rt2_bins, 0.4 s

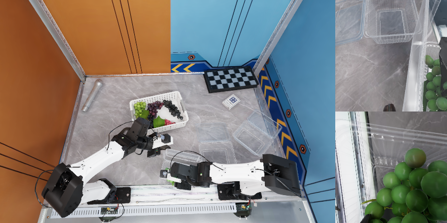R 62 -12 42, 10 42 -90, 99 -13 5, 44. L 183 23 142, -2 -82 -57, -100 3 -2, 0. Camera -107 22 976, 50 0 -86, -3 -100 -1

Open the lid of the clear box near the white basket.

0 128 128 128 128 128 128 155 129 128 127 128 129 129 255
